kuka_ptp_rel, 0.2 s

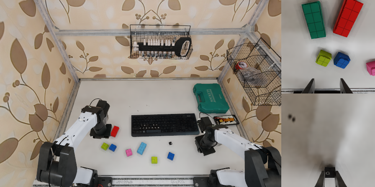R joints 9 76 33 -47 1 84, 173 -279 18, 0 0 -100, -96 -27 0, 14. L joints -11 81 57 -67 0 -11, 217 262 103, -2 0 -100, 0 -100 0, 36. Camera -123 52 905, 63 1 -78, 0 -100 -1

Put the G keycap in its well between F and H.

R: PTP_REL {A1 0.05, A2 -1.55, A3 1.88, A4 -3.41, A5 0.00, A6 0.05}
R: GRIP(0.0)
L: GRIP(35.5)
